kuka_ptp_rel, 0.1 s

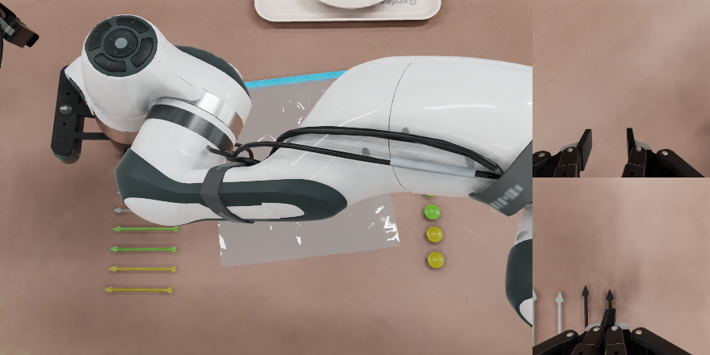R joints 60 65 9 -59 -10 134 -22, 349 223 19, 9 18 -98, 100 1 9, 2. L joints -20 4 3 -146 -19 161 42, 494 386 124, 19 -17 -97, -66 -75 0, 40. Camera -1 0 865, 35 3 -94, 3 -100 -2

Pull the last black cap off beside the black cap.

R: PTP_REL {A1 -0.04, A2 0.02, A3 0.06, A4 0.03, A5 -0.07, A6 -0.02, A7 0.03}
R: GRIP(0.0)
L: PTP_REL {A1 0.01, A2 0.05, A3 0.00, A4 0.10, A5 -0.02, A6 0.21, A7 0.01}
L: GRIP(39.4)
